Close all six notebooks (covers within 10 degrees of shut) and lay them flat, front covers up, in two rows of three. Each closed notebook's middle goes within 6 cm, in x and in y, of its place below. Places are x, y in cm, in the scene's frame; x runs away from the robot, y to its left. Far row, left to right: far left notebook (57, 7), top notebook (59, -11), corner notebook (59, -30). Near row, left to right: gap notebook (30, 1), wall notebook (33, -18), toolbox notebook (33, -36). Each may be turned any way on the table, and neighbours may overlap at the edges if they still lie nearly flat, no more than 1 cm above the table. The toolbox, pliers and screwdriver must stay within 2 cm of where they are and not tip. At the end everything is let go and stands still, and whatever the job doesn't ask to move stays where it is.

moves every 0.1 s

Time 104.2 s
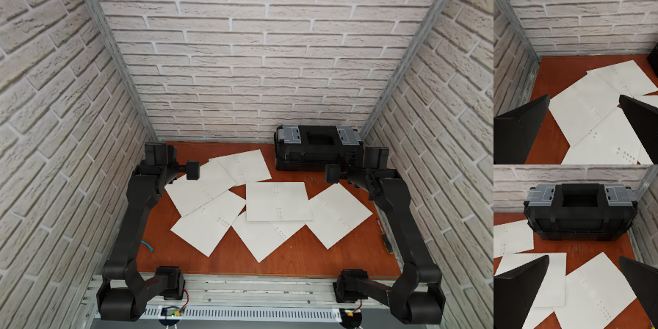C552 R590655366501564577600502498086 L440651370501563578600503497087

R497499504
R489497514500496500500
R477494528501492500500
R466494540502490499500
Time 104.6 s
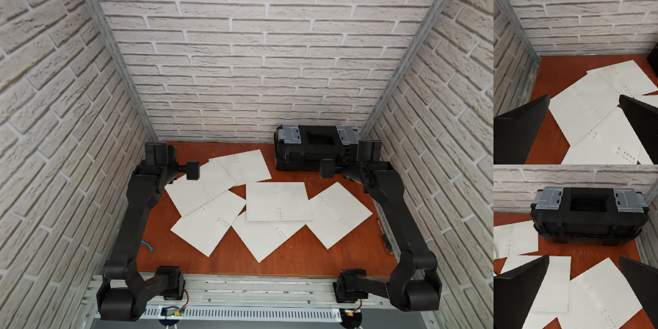C552 R584654374495564576600502505086 L440651370501563578600503497087

R453497548502488499500
R443501551501487499500
R435505550501486499500
R432510546502486499500
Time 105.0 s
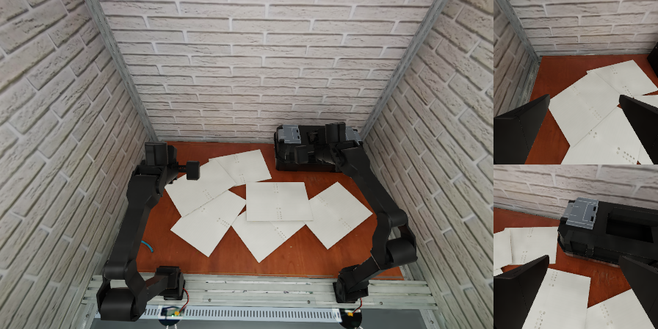C552 R561656394482564575597500523086 L440651370501563578600503497087

R432514539502486499500
R438515530501488500500
R451513521501491500500
R470509512501495500500
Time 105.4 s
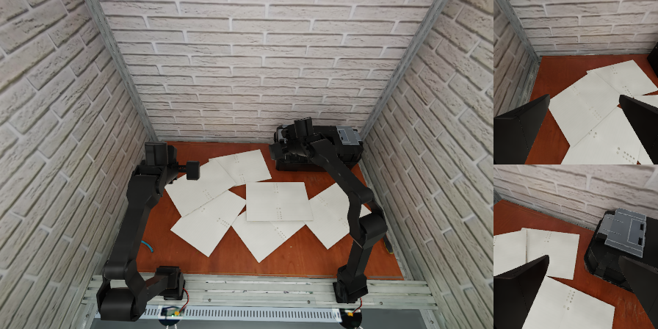C552 R539663405471564572593499538086 L440651370501563578600503497087

R488502505
R497499501
R500497500
hold
R500498500
R500498500
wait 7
R492503503500499500500
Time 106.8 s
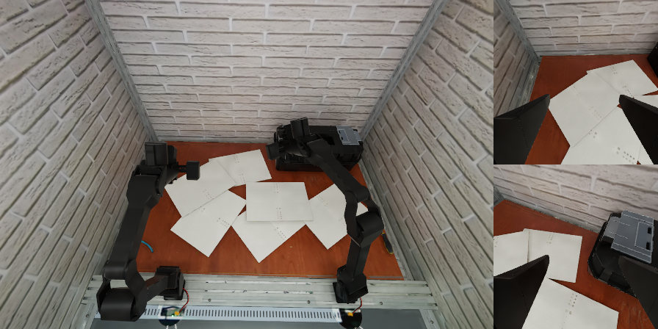C552 R537663406470563572592499539086 L440651370501563578600503497087

R471515509500495500500
R442530513501490499500
R417547512501486499500
R400559506502484500500
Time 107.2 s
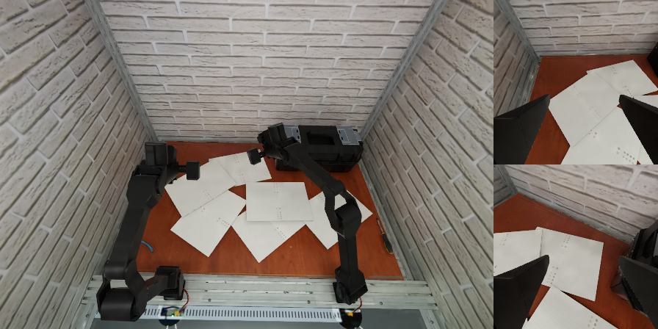C552 R517674410463563569587498549086 L440651370501563578600503497087

R394568496502483500500
R397572484502483500500
R410569475501484499500
R431555474501488500500
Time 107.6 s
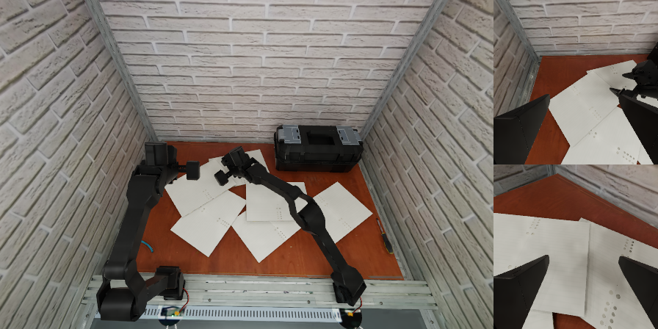C552 R474706404447562558572496569086 L440651370501563578600503497087

R458534482501493500500
R484514493
R498501500
hold
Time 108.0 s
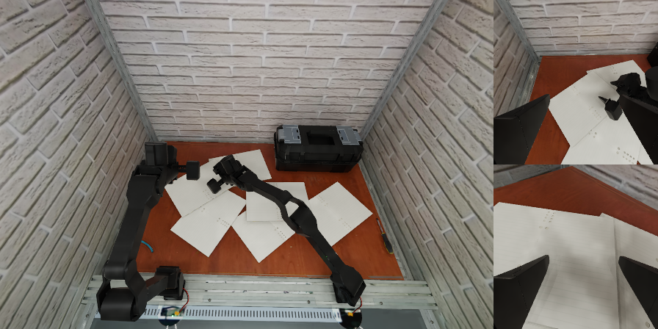C552 R467712401445561556569496572086 L440651370501563578600503497087

hold
hold
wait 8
L498507503498499499500
L492526510491496494500
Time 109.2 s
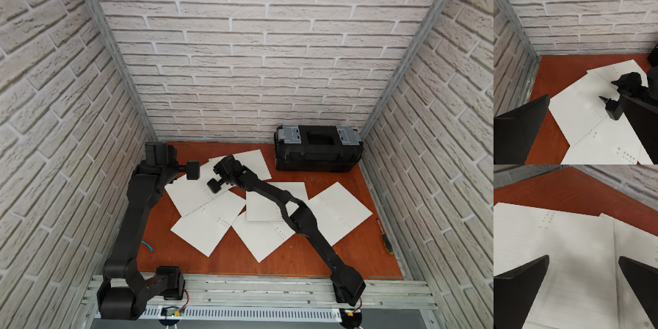C552 R467712401445561557569496572086 L440652370501563578600502497087

L483552516483491489500
L477574517476486483500
L472587512472482479500
L470592504471480477500
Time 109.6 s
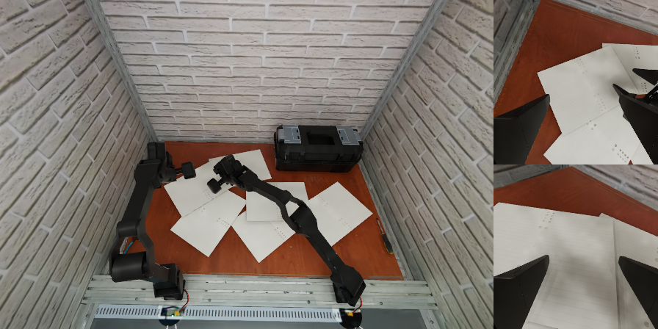C552 R467712401445561557569496572086 L430683376505586551596481522087

L471588494472478477500
L477577487475479479500
L484560485480483482500
L491537489488489489500
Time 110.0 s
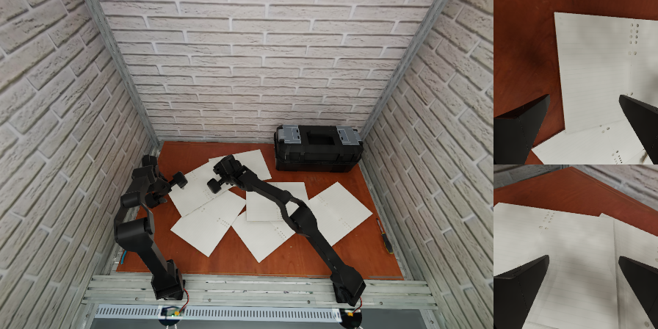C552 R467712401445561557569496572086 L421710371519595525579470554087

L497515496495495495500
L500503499
hold
hold
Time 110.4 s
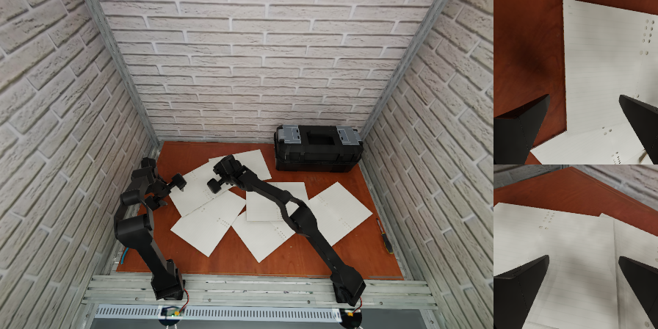C552 R467712401445561557569496572086 L421713371521595523577469557087

hold
hold
R499503500500499500460 L500505500500500500461
R498505500500499499460 L500509501501500499461
R499507502499500499460 L500511501500500499476
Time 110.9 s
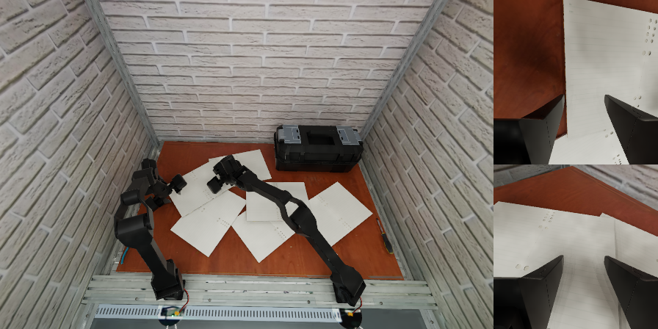C552 R467713401445561556569495572039 L421715371521595523576469557044

R499504500499500499460 L500508501
R501506500500500500472 L500506500500500500508
R501508501500501500486 L501506500
R500508501 L500505500
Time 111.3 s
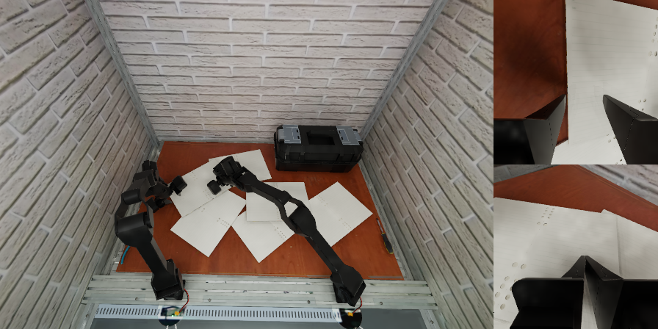C552 R467715401445562556569495572000 L421717371522595524576468557046

R500505501 L501505499
R500506500 L500504500
R501507500 L500504500
R500508500 L500504500
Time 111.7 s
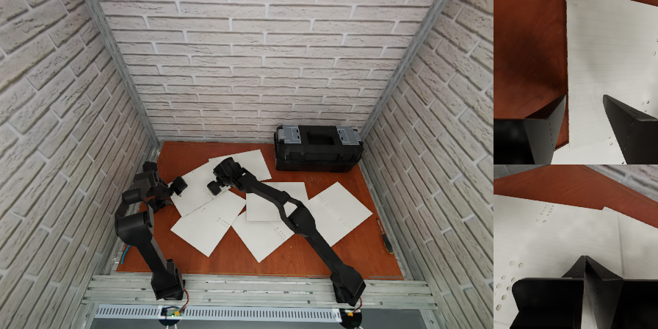C552 R467717401445562556569495572000 L421719371522595524576468557046

R501507500 L501504500
R501505501 L500504500
R501507500 L500503500
R500505500 L501503499
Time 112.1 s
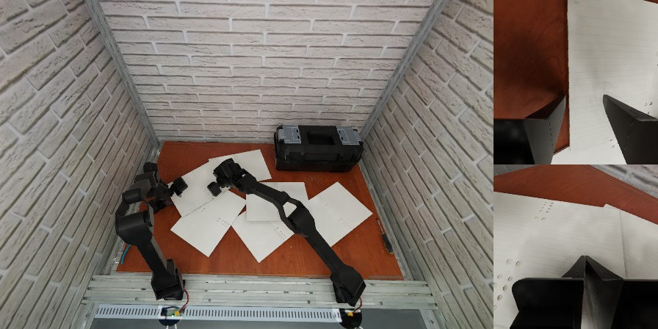C552 R467718401445562556569495572000 L421720371522595524576468557046

R500507500 L501503499
R500506500 L500503500
R501504500
R500505499 L500501500
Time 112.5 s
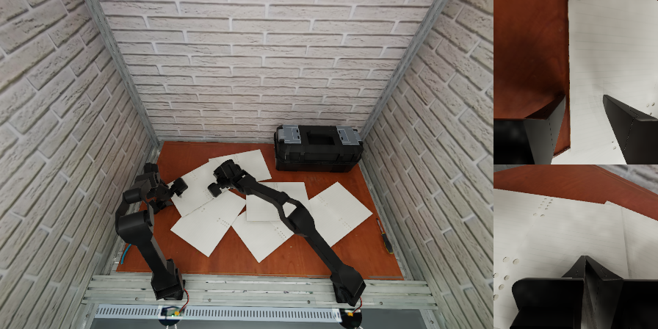C552 R467720401445562556569495572000 L421721371522595523576468557046

R501505500 L500501500
R500505499 L500502500
R501506500 L501502500
R501508500 L501502499
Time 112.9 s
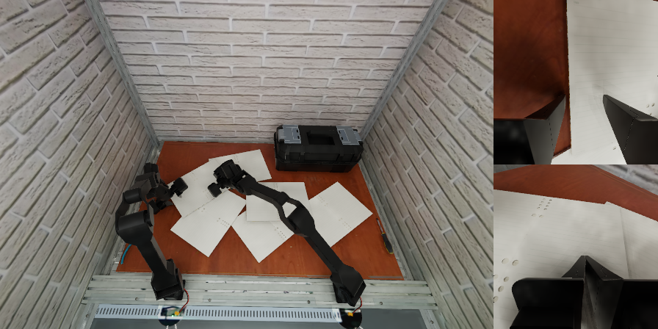C552 R467720401445561557569495572000 L421721371522595524576468557046

R501507500 L500503499
R501506500 L501502500
R501506499 L501502499
R501505499
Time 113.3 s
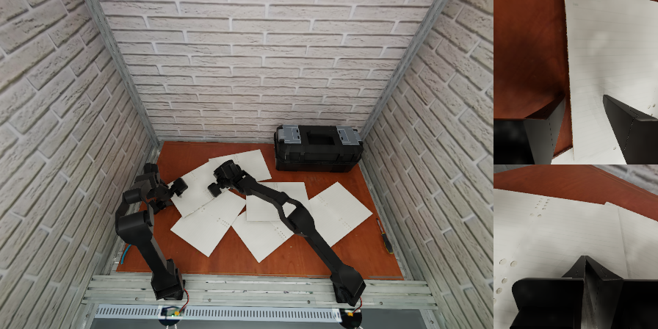C552 R466720401445561557569495572000 L421721371522595524576468556046

R502506500 L501502499
R501506499 L500502500
R501504500 L500502500
R501504499 L500502500
R500502499 L500502499
R500503499 L501502499
R501502500 L500502500
R500503499 L500503499
R500502499 L501502499
hold
R501502500
R500502500 L500502500
L501502499
L500502499
R500502500 L500503499
R501503499 L500502499
L500502499
R500502500 L500502500
R500503499 L503501497500498500500
R500503500 L505499494499496500500
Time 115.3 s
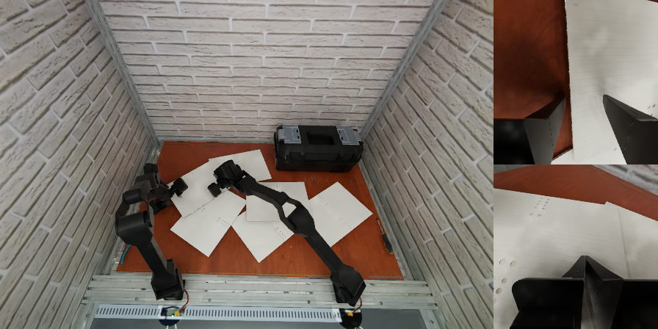C552 R466720401445561557569495572000 L421721371521595525576468557046

R501504500 L504499496499497500500
R500504499 L503500498
R501505500
R500505499
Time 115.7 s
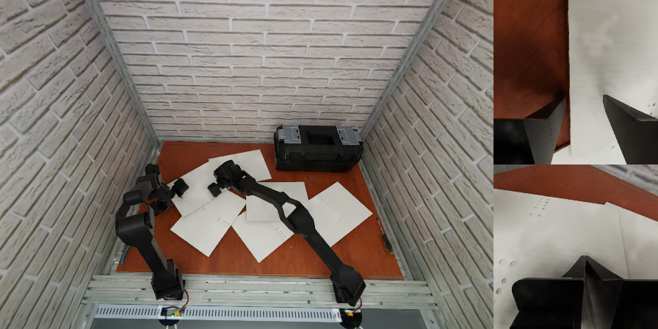C552 R466720401444560557569495572000 L422721370521595524574469559046

R501506500
R500505499
R501506499
R502507499 L501500501
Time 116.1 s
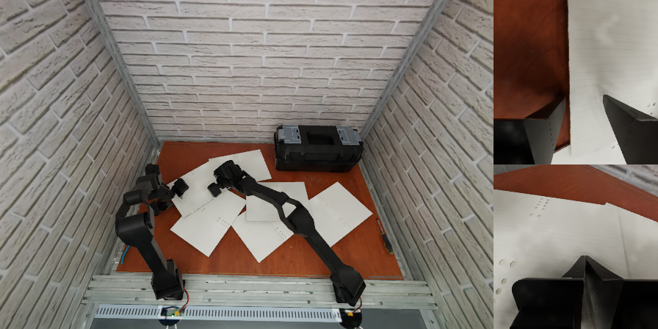C552 R466720402444560557569495572000 L422721370521595524574469559046

R502507500 L501500502
R502506500 L502500501
R500505499 L502500502
R501506499 L502500503
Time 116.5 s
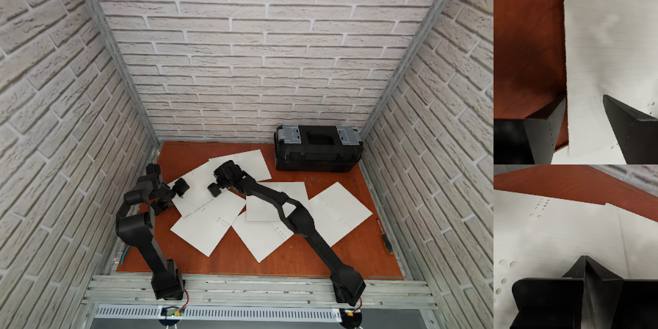C552 R466720402444560557569495572000 L423721370521595524574469559046

R501505499 L503499503
R501506498 L503498503
R501507499 L502497503
R502506499 L502494503
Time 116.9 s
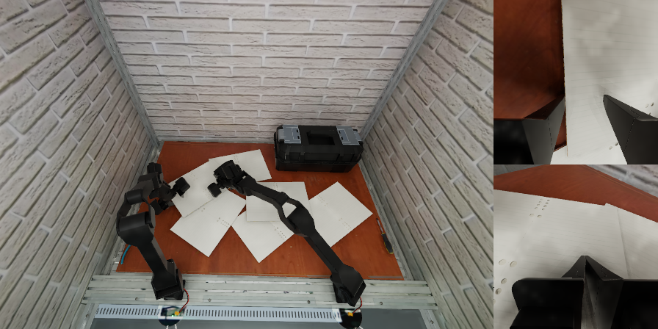C552 R466720402444559558569495572000 L423720371520595523574470560047

R501505500 L502491502
R501506499 L503489502
R501505499 L504488503
R501505499 L503489503
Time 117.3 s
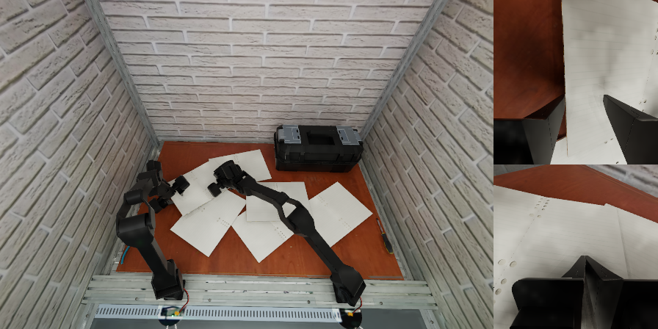C552 R466720402444559558569495572000 L423717371520595523574470560047

R501506498 L498493499
R500506498 L493497495
R501505499 L494500495
R501505498 L497503497
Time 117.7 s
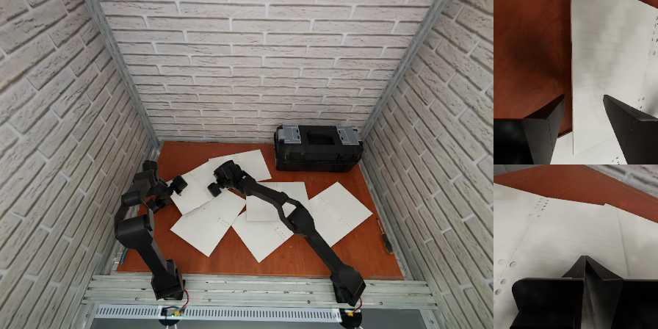C552 R466720402444559558569495572000 L421716370521595524574469559047

R501506498 L498505498
R501506498 L499510499
R501504499 L501514500
R501505499 L503509502
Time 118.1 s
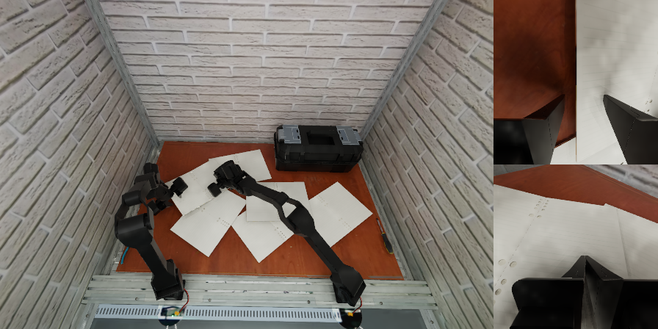C552 R466720402444559558569495572000 L421719370521595524574469559047

R501505499 L505504503
R501505499 L505500504
R501505499 L505499505
R501505499 L503497504
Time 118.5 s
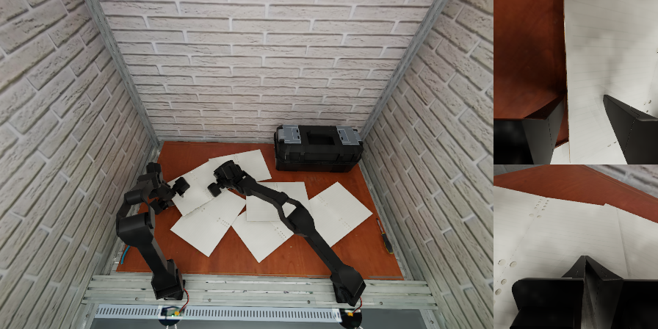C552 R466720402444559558569495572000 L423720371521595524574469559047

R501505499 L502495503
R501506498 L502492502
R501505499 L502490502
R501505499 L502486504503499501500
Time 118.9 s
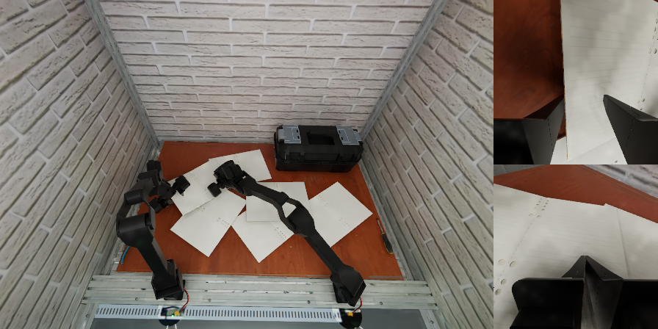C552 R466720402444559558569495572000 L424717371520595524574469559047

R501504499 L502485504505498501500
R501505499 L503485504505498502500
R501506498 L504485505505499502500
R500505498 L502489504504499501500
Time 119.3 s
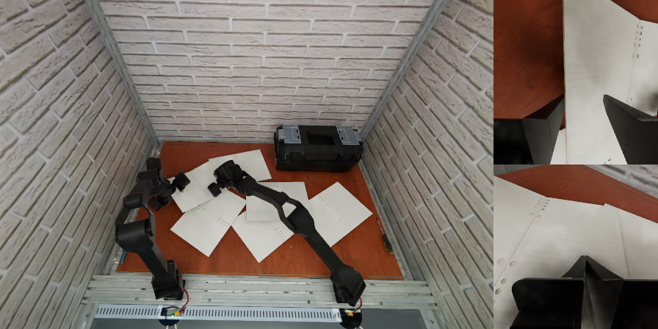C552 R466720402444559558569495572000 L424711373517594530574468559047

R501506499 L503490504504499501500
R501505499 L505488505505499502500
R500505498 L506485505506498502500
R501505499 L506485504506498501500
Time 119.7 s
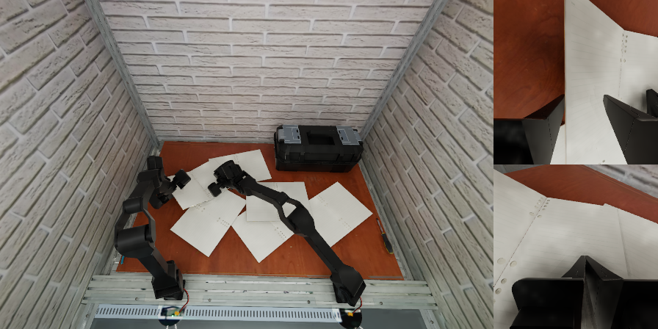C552 R466720402444559558569495572000 L425706374513592537573466559047

R500505498 L505490503504499501500
R501505499 L506492504504499501500
R501505499 L507489505505498501500
R501505499 L508487506506498501500
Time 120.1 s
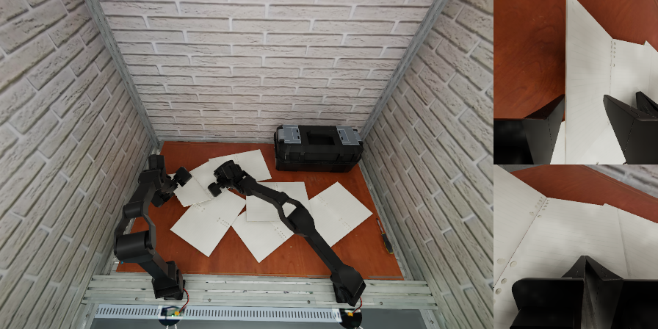C552 R466720402444559558570495572000 L427702375510590543572464559047

R500504498 L509488505506499501500
R500505498 L506492503504499501500
R500505498 L506494503503499501500
R500505498 L508493505503499501500
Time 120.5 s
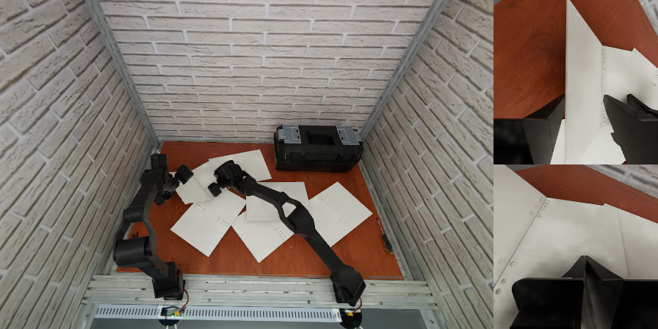C552 R466720402444559558570495572000 L428698377507587548572462558047

R500505498 L508493505504499501500
R500506498 L508493504504499500500
R500506498 L508495503503499500500
R501505498 L507496503503500500500
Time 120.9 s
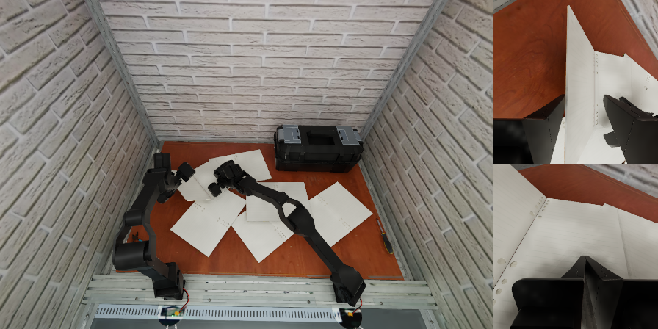C552 R467720402444559558570495572000 L430695378504585553571461558047

R500503498 L506498503
R500505498 L506497503502500500500
R500505498 L504496503
R500506498 L504498503502499501500
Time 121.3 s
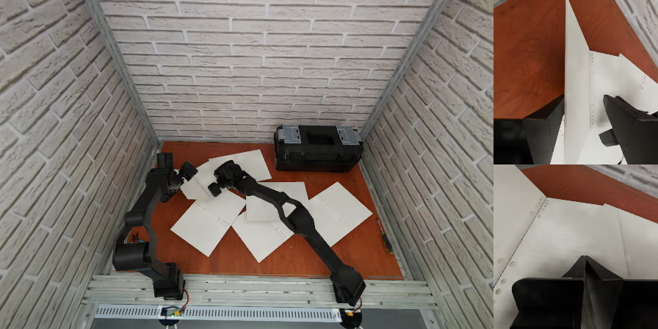C552 R467720402444559558570495572000 L433695380504584555572459557047

R500505498 L503498503
R500504498 L504497503502499501500
R500505498 L504496503
R500505498 L504498502501499500500
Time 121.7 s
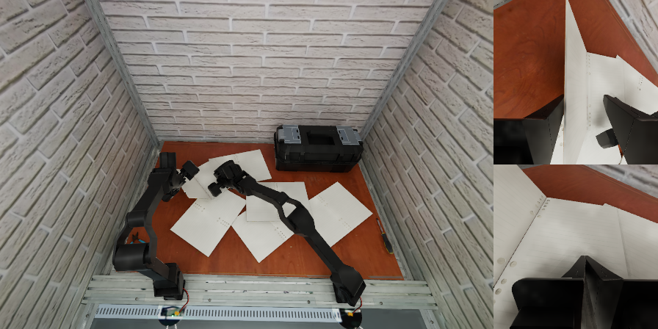C552 R467720402444559558570495572000 L434694380503582557571459557047

R500505498 L504497503502499500500
R501505498 L503497503
R500505498 L504498503502500501500
R500505498 L504497502
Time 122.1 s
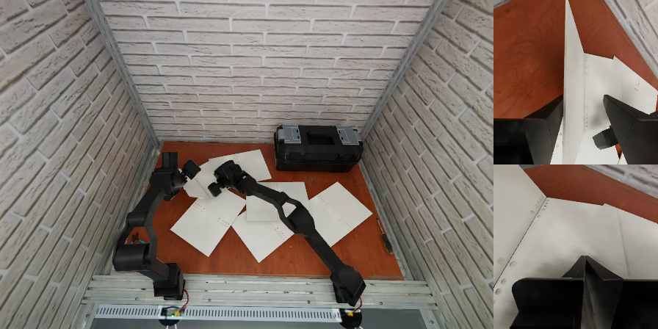C552 R467720402444559558570495572000 L435693381502581558571458556047

R500504498 L505497503502499500500
R500505498 L503498502
R500506498
R500505498
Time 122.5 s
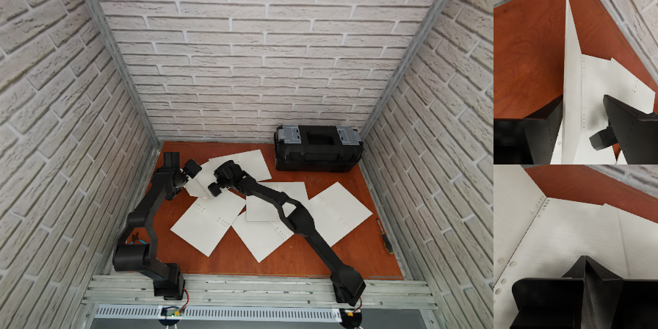C552 R467720402444559558570495572000 L436693382501580559570457557047

R500505497
R500505497
R501506498
R500506498
R500505498
R500505498
R500506498
R500506498
R500505498
R501505499
R500505498
R500505498
R500504498
R500505498
R501505499
R500504498
R500505498
R500505498
R501505498
R500505498
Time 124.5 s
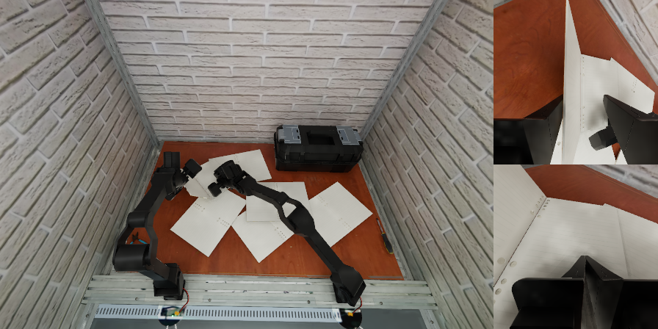C552 R467720402444559558570495572000 L436692382502580560570457556047

R500506498
R500505498
R500506497
R500506498
R500505498
R500504498 L500500500500500501460
R501506498 L500501499500500500460
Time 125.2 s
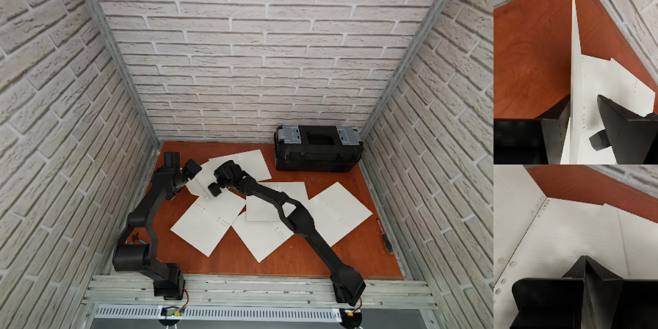C552 R467720402444559558570495572000 L436692382501580560571457557021

R500506498 L500501499500500500468
R500505498 L500500500500500500490
R500504498
R500506498
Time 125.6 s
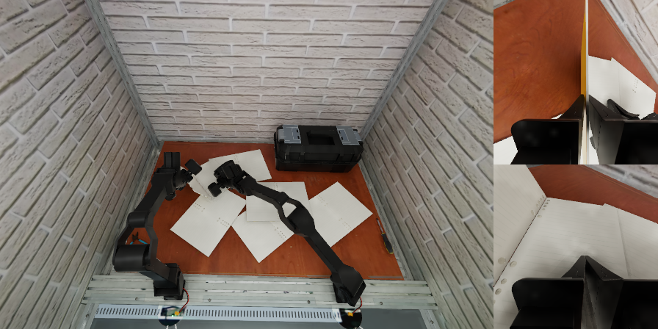C552 R467720402444559558570495572000 L436693382501580559571457557002

R500505498
R500498498
R500493497
R501489499
R500487499
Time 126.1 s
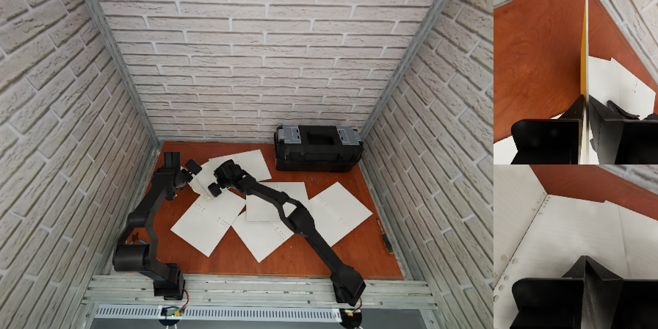C552 R467720401446562556569495572000 L436692382501580560571457556002

R502489494 L503498503497500504499
R505489490 L507497506494500507499
R505489490 L509494507494500508499
R505489490 L509496507493500508499
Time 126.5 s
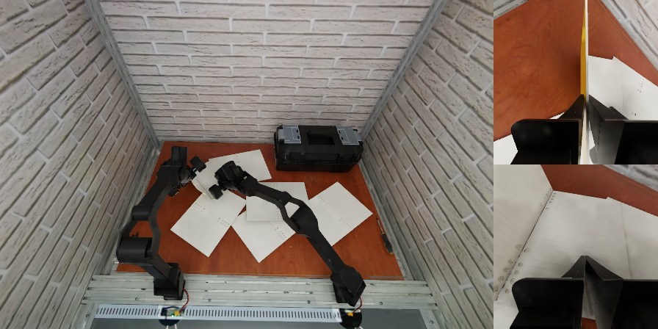C552 R469719397446563555569496572000 L439691384494584554574467559002

R506490489 L509497507493500508499
R507491490 L508497506493499508499
R506490490 L508497507493499508499
R506491490 L508498507493500508499
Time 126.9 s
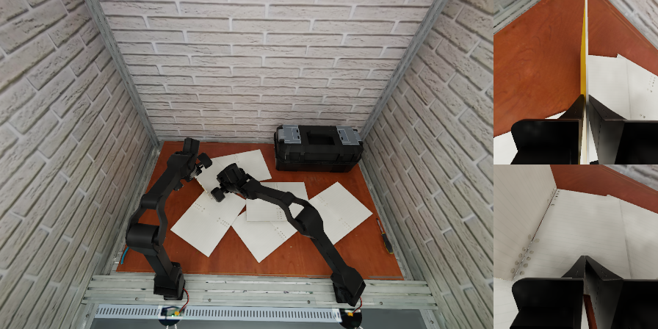C552 R472717392446563555569495572000 L443690387484587546577482561002

R506490491 L508499507494500508499
R506489492 L508498507494500507499
R505491492 L507498506495500506499
R504491493 L507498505495500506499
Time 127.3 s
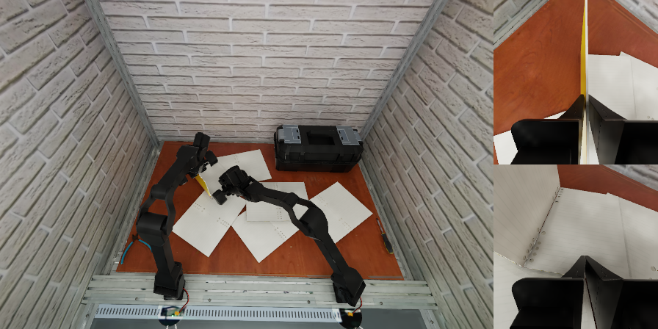C552 R474716388446563555569495572000 L446689390476589539578494562002

R503492493 L506498505495500506499
R502492496 L504499503497499504499
R501492496 L501497501
R503492497 L500495500
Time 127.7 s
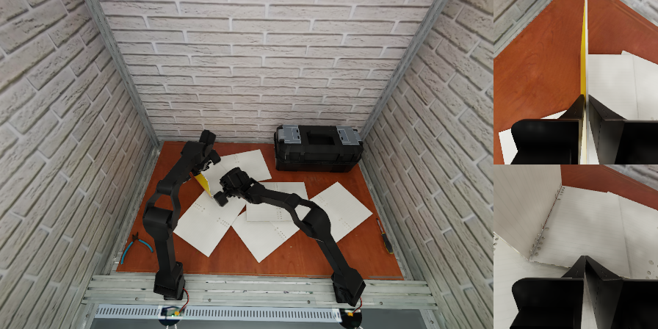C552 R476715386446563555569495572000 L447689391471589536578500562002

R502492496 L500493500
R502492496 L500494500
R502493496 L500495501
R502492498 L500495500
